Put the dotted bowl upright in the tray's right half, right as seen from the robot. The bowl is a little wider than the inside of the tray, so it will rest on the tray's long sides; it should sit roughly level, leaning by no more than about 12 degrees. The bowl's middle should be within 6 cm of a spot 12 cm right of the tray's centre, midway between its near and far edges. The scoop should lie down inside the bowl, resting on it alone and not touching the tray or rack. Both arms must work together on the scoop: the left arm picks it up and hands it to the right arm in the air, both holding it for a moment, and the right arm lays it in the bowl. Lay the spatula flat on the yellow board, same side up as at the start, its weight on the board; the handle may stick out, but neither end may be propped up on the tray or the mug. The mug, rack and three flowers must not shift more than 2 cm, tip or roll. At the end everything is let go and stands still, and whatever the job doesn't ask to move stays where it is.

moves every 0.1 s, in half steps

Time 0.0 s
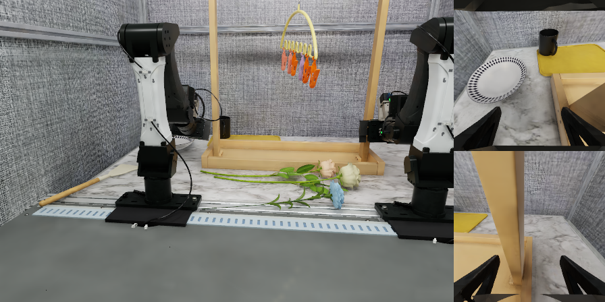C516 R626560503509521597600499491092 L473568526506544589599509489093

L487500499498494490492
L475498499494490479492
L455502499486478460483
L437502501480468445487
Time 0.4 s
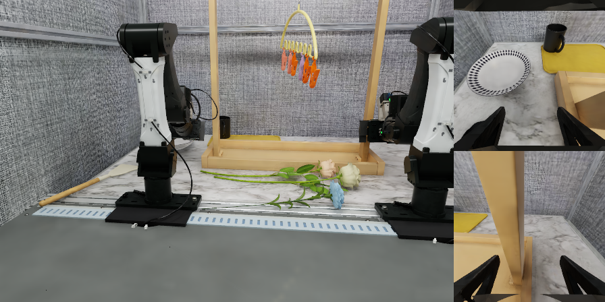C516 R626560503509521597600499491092 L468571525504549587600499497077

L435498510480462433481
L440498515479460427487
L448500515476458425481
L452508514472458424487
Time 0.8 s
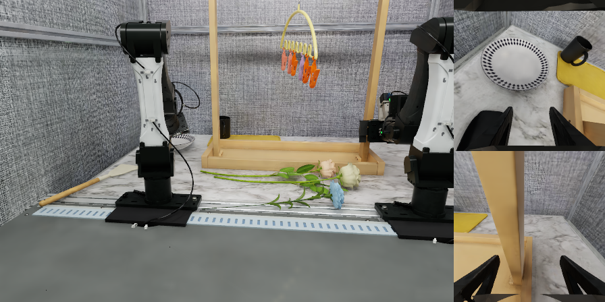C516 R626560503509521597600499491092 L457570527501556583594471517057

L453518512470458425481
L453526510468456423487
L455526509468456423487
L456522513469456423493
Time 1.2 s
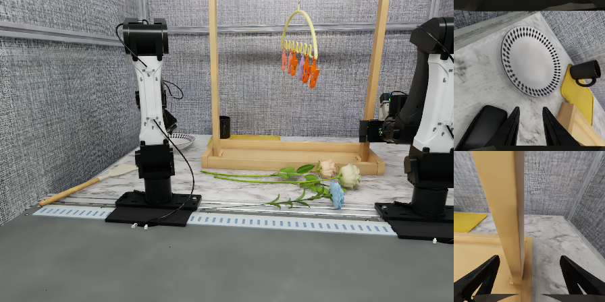C516 R626560503509521597600499491092 L447573530505567574568444546035

L459522517472456424500
L461524518474456424500
L471532516475460432500
L479536515477464437500
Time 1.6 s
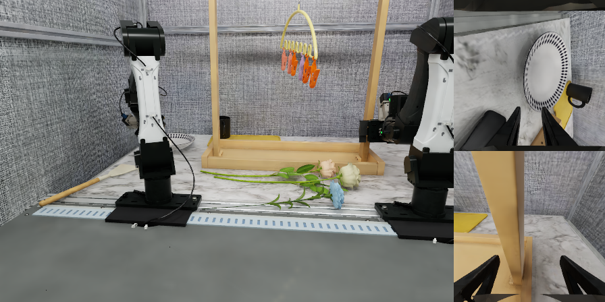C516 R626560503509521597600499491092 L439578533512573568535433566033

L491524508485476456500
L499510504492486473500
L502498502497494486500
L499494504498498492500
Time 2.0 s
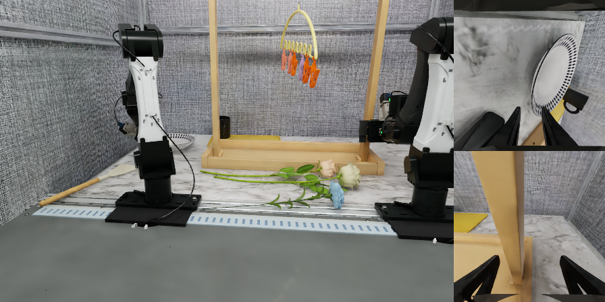C516 R626560503509521597600499491092 L439581533517574565521433571033

L499494504499498494500
L497494507
L495494505
L496498503
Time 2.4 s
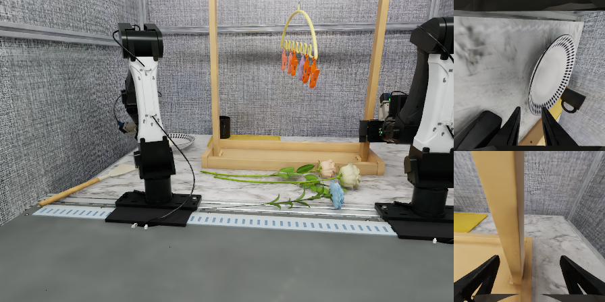C516 R626560503509521597600499491092 L439579534517574565519432571033

hold
L500504498
hold
hold
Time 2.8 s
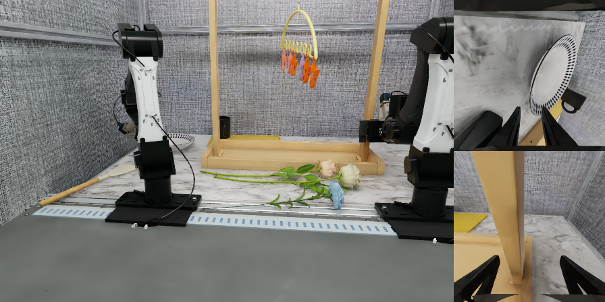C516 R626560503509521597600499491092 L439580534518574565518433572033

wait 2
L499510506
L501522512
L500526518
L501522526504502501500
L504510538509502502500
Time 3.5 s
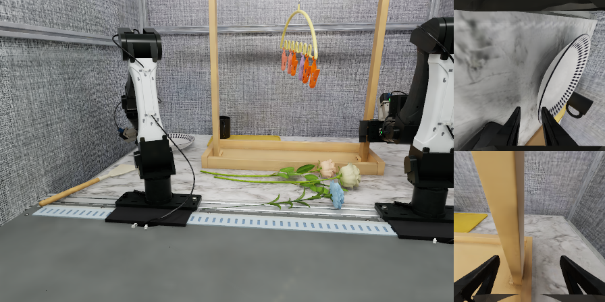C516 R626560503509521597600499491092 L438585535519576563517435574033

L508504547509500504500
L510502547509500504500
L513502542507500505500
L507500531507500505500
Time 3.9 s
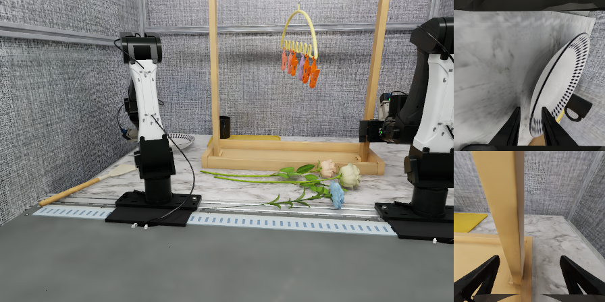C516 R626560503509521597600499491092 L440587540519574564518433572033

L501500522505498505500
L499498516505498505500
L501498514
L502496512
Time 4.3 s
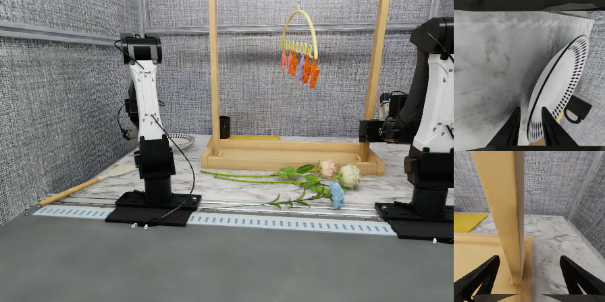C516 R626560503509521597600499491092 L439587541519574565517432572033

L502496510
L502496510
L502498510
L502498508
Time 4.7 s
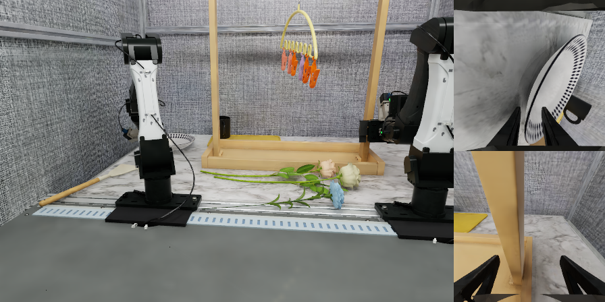C516 R626560503509521597600499491092 L440587542518573566518432571033

L501498506
hold
hold
hold
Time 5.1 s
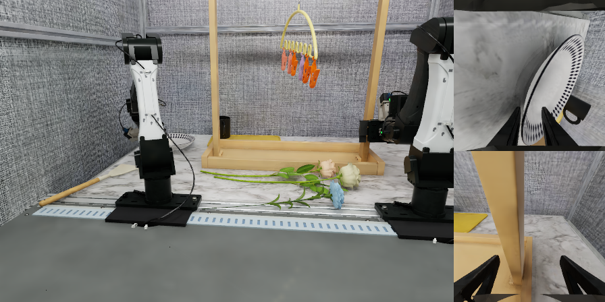C516 R626560503509521597600499491092 L440587543517573566519432570033

hold
hold
L500500498500500498467
L500502498500500498467
L500500500500502498487
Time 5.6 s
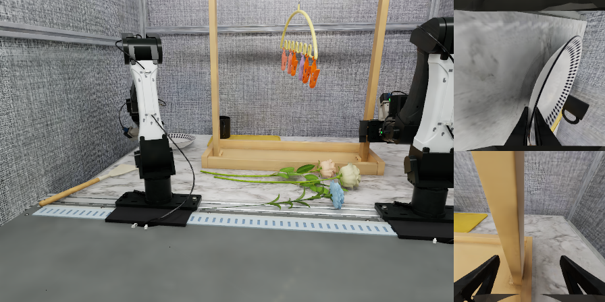C516 R626560503509521597600499491092 L440586544517572567519431569010

L501506494496500499491
L500506492496500499491
L500506492496500499491
L501490494500500498491
L503472495504502499491
L505454495508502498491
L507436494511502496491
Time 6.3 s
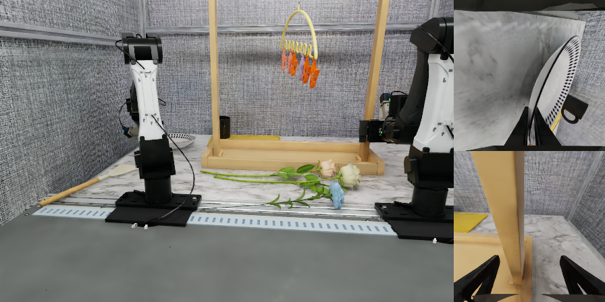C516 R626560503509521597600499491092 L440585543517572567519430569009

L507426494513502495492
L505422497515502495492
L504428501518502496492
L503434505520502496492
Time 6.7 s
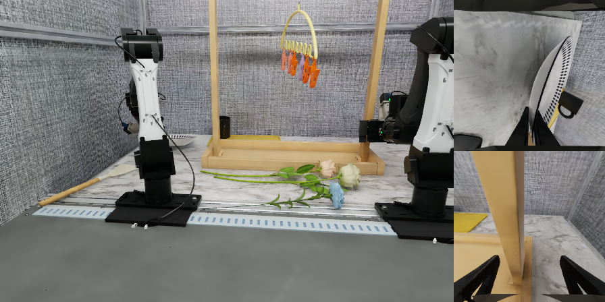C516 R626560503509521597600499491092 L441581542518572567517431570008

L502444508518502498493
L502448508518504498493
L502448508518504498493
L502448510518504498493
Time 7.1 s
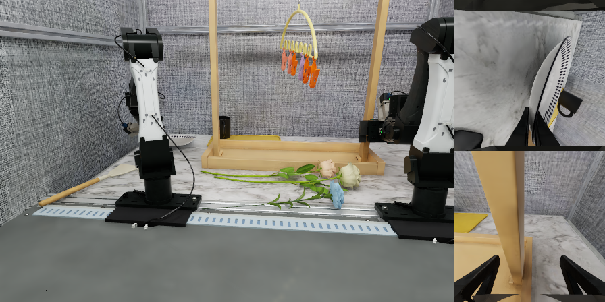C516 R626560503509521597600499491092 L441581541519572567516431570008

L502448512518504500493
L502450518520504500493
L501456522519504502493
L498468521516502501493
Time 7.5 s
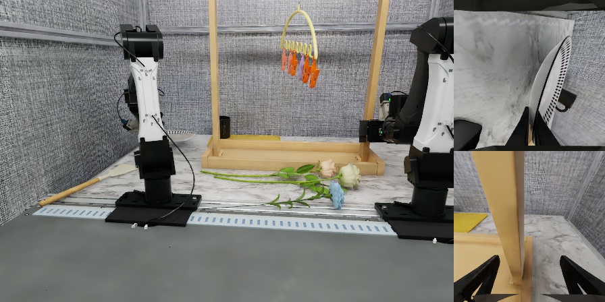C516 R626560503509521597600499491092 L441576541520569569517428567008

L495482517511500502493
L497490513507500503493
L495494507
L497498505
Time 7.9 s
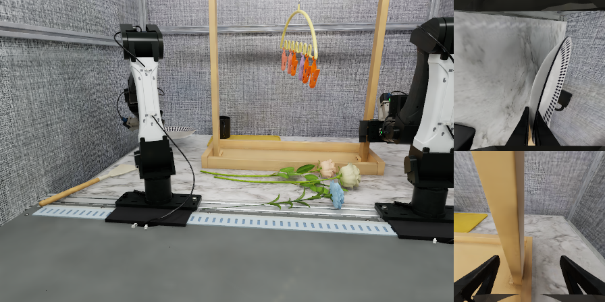C516 R626560503509521597600499491092 L441574542520567572517425564008

L496500503
L498500502
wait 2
L497488474500504502493
L495474448500510502493
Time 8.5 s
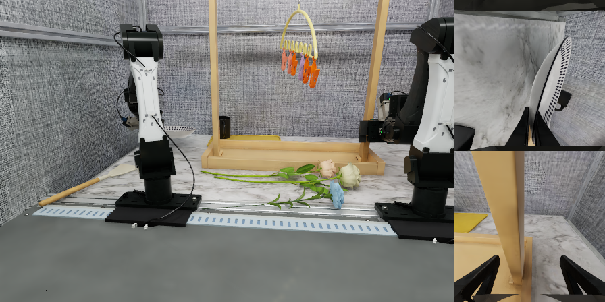C516 R626560503509521597600499491092 L440574542520566572518425563008

L498466400500520502493
L503464367498528502493
L515476346494534501493
L527490337489538498493
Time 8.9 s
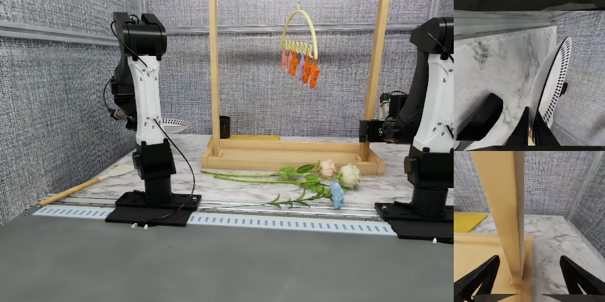C516 R626560503509521597600499491092 L436564524521564574526423559008

L541502334485542495493
L552508330482544492493
L566508327481544490493
L580506324483546487493
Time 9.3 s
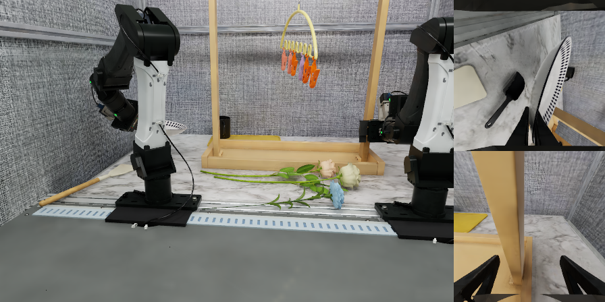C516 R626560503509521597600499491092 L434560502525567569538427557008

L603504327482548483493
L622500331481550479493
L654500349483554475493
L680498364481558469493
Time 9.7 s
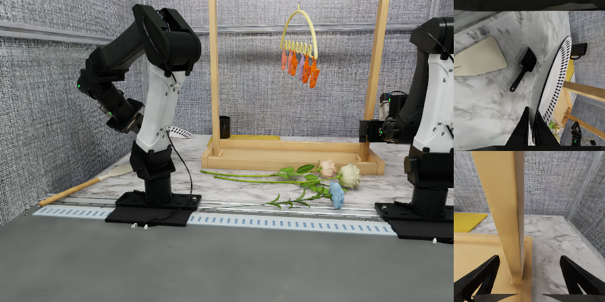C516 R626560503509521597600499491092 L443559481531573561555434551008

L703502394482558463493
L713504416479558459493
L705506443478550455493
L684506459474538454493
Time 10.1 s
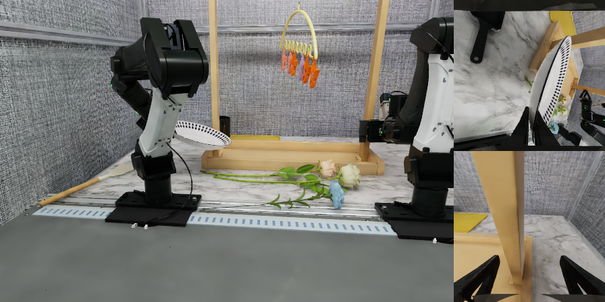C516 R626560503509521597600499491092 L470558472550573547569434530008

L655508480470524455493
L634510496469516459493
L631516511468510466493
L633520521470510474493
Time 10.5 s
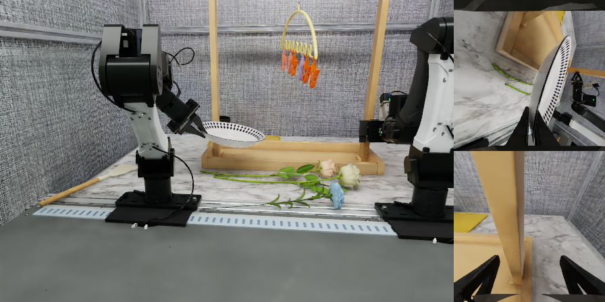C516 R626560503509521597600499491092 L493558473566567533565426520008

L640526532474508481493
L636528543479502488493
L632530554486498493493
L630526563493496495493
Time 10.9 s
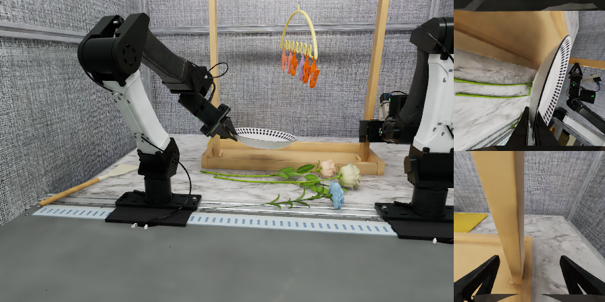C516 R626560503509521597600499491092 L516563476572566519563425521008

L628522573497494495493
L630508583503496493493
L630500593509498492493
L628502594511500492493
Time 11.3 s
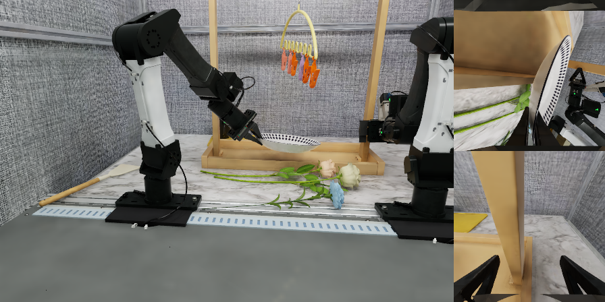C516 R626560503509521597600499491092 L535567486573566516563425521008

L628512592511502492493
L624522586507504494493
L613530579505504497493
L601530571505506497493
